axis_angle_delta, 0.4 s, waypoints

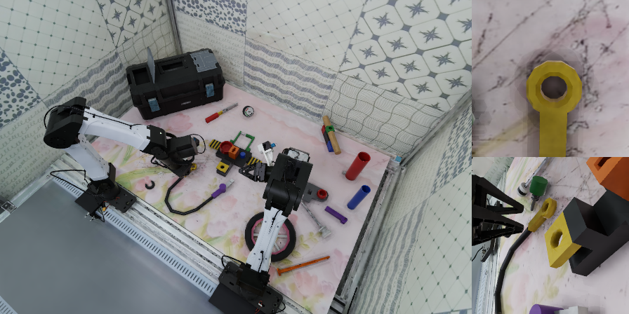R 321 -89 73, -29 92 -28, 52 -9 -85, 57. L 216 126 41, 27 -1 -96, -10 -100 -1, 38. Camera -131 -339 964, 46 30 -84, 54 -84 0

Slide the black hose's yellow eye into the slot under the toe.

right position: 0.0 0.0 0.0; rotation: -0.75 0.65 0.09 0.1; gripper: 5.8
left position: 1.0 -0.1 -2.7; rotation: 0.04 0.34 -0.94 0.9; gripper: 3.9
